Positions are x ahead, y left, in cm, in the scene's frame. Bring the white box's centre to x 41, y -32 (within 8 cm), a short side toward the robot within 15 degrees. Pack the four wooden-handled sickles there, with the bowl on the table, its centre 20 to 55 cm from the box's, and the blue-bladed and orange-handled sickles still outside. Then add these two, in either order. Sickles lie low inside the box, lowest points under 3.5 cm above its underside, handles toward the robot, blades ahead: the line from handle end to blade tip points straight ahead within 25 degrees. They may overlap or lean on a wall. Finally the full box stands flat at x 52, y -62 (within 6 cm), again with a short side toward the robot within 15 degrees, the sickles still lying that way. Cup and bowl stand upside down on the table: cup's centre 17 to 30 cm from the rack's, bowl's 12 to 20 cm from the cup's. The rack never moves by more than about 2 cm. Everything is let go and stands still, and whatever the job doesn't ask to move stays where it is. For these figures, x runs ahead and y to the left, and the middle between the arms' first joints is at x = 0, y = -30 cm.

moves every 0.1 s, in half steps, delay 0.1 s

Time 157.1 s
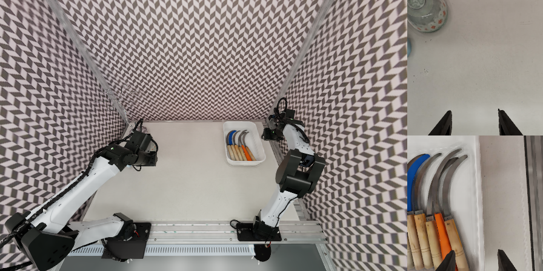C551 R593659374494587548600508498039 L435648335500589546600500499046

R468456474527502490500
R472456476528504491500
R465458461526504492500
R468450469526504492500
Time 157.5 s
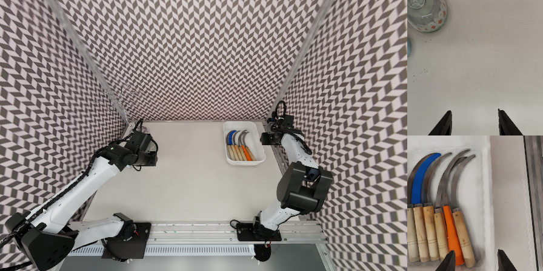C551 R588656368497583556600504499039 L435648335500589546600500499046

R476452480525504494500
R481464484520504496500
R483474483514504498500
R483476483513502500500
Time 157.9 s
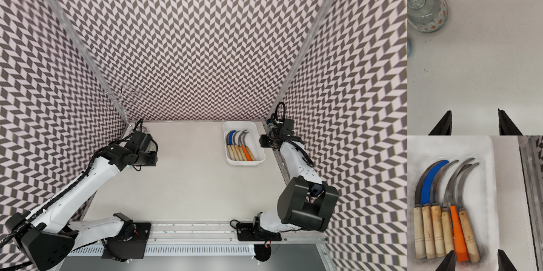C551 R586652365501577563600500499039 L435648335500589546600500499046

R483476483512502499500
R483476483512502499500
R483476485512502499500
R483478483512504499500
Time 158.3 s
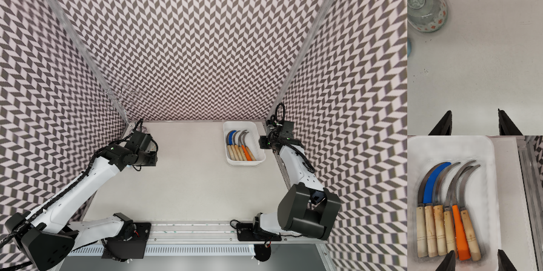C551 R584650364501575566600498500039 L435648335500589546600500499046

R488482488511504501500
R490484493508504502500
R493486497505502503500
R493488497505502503500
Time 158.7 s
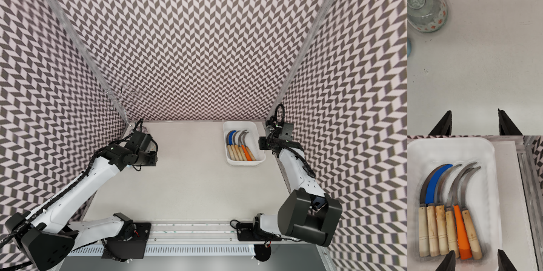C551 R583649363502574568600498499039 L435648335500589546600500499046

R493488497
R494488495
R494488495
R494488495
R494488495
R494488495
R493490497
R495492497
R496498500
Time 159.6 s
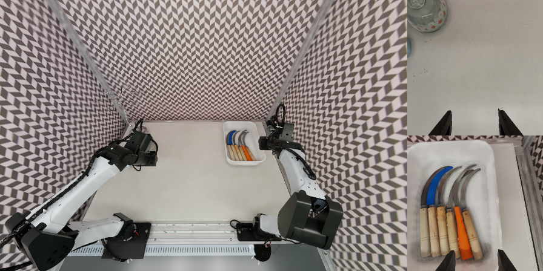C551 R583647362503572569600498498039 L435648335500589546600500499046

R496502500
R496502500
R496500500
R496500500
